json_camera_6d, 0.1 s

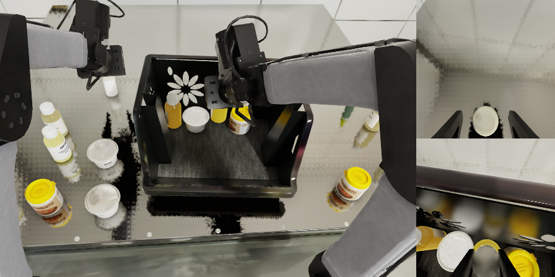R 31 -105 671, -19 -10 98, 98 -13 18, 27. L -263 -188 748, -19 -15 97, 98 -13 18, 55. Camera 556, 5 -64 -76
{"right": {"position": [0.031, -0.105, 0.671], "rotation": [-0.107, -0.986, -0.124, 0.976, -0.128, 0.175], "gripper": 0.027}, "left": {"position": [-0.263, -0.188, 0.748], "rotation": [-0.096, -0.981, -0.171, 0.976, -0.126, 0.175], "gripper": 0.055}}

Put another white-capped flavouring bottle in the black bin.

{"right": {"position": [0.031, -0.088, 0.685], "rotation": [-0.115, -0.989, -0.097, 0.976, -0.130, 0.173], "gripper": 0.000}, "left": {"position": [-0.261, -0.190, 0.747], "rotation": [-0.095, -0.980, -0.177, 0.976, -0.127, 0.178], "gripper": 0.055}}
